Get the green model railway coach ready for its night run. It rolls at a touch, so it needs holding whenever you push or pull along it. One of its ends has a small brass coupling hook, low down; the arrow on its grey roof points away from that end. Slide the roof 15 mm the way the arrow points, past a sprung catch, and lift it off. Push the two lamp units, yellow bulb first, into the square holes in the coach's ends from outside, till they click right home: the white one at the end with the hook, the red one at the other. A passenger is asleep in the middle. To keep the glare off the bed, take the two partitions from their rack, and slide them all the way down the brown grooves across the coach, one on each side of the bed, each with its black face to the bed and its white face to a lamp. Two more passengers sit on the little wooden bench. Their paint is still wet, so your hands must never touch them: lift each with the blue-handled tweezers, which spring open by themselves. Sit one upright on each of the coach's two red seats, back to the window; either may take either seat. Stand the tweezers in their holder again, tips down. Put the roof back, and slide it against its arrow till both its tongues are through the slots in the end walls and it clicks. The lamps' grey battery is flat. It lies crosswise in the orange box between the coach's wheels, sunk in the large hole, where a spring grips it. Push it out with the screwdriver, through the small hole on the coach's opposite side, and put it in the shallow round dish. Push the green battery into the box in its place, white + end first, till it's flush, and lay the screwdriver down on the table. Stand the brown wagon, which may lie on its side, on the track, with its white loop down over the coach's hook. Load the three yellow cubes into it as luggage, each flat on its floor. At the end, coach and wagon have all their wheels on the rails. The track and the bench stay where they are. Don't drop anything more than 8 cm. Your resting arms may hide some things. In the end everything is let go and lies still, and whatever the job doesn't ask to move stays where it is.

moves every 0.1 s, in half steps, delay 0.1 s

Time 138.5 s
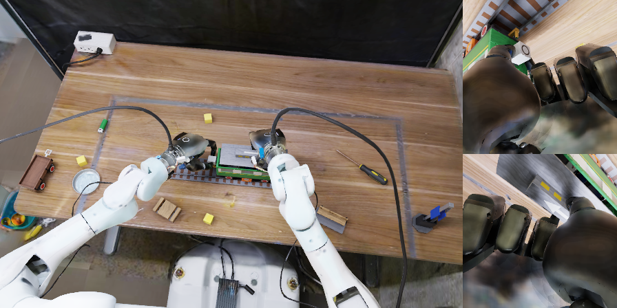C564 R517744365466593514490511401018e572727255 L484759368538592503511493599017e387700269

R499522494
R500518496
R500518496
R498520496
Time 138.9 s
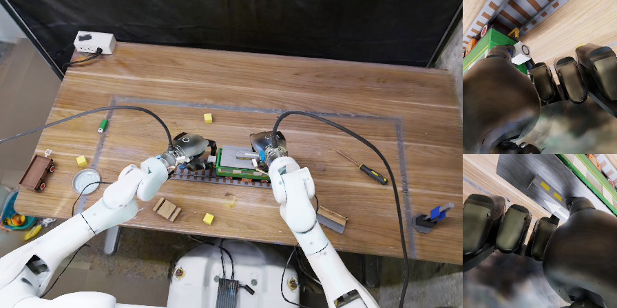C564 R517746365466593514490511401018e572727253 L484759368538592503511493599017e387700269

R498518496
R498512496
R500508496
R500508496
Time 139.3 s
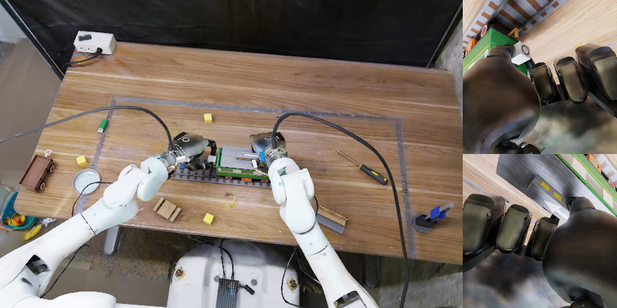C564 R517748365466593514490511401018e572727252 L484759368538592503510492599017e387700269

R500508496
R500506496
hold
hold
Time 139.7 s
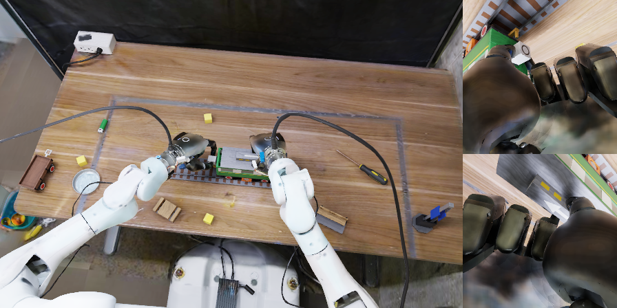C564 R517748365466593513490511401018e572727252 L484759368538592503511492599017e387700269

R490502501
R482502502
R484502501
R480502500
R480502500
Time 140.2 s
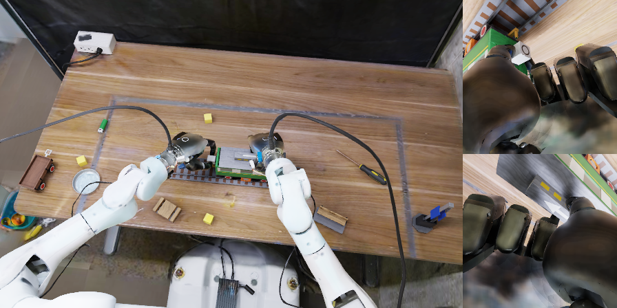C564 R516748365467593514490511401018e571727253 L483759369538592503510492599017e387700269

R476502498 L504500498
R478502498 L504500498
R474502498 L504500496
R472502498 L506500496
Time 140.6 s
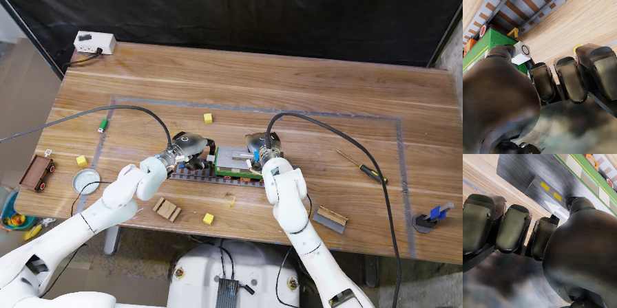C564 R514748366467593514489511401018e569728254 L483759369538593503510492599017e386699269

R474502496 L508500495
R478504496 L510500495
R479504494 L509500493
R479504494 L509502493
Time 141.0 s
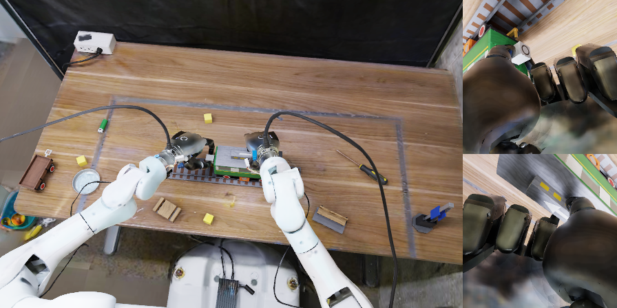C564 R513748366467593515488511401018e568728254 L482759369537593504510492599017e386699269

R479504494 L511502493
R479504494 L511500493
R479504494 L509500493
R479504494 L509502493
R479504492 L511502493
R481504492 L511500493
R481504494 L511500493
R481504494 L511502493
R490502495 L506502496
R490502495 L506500496
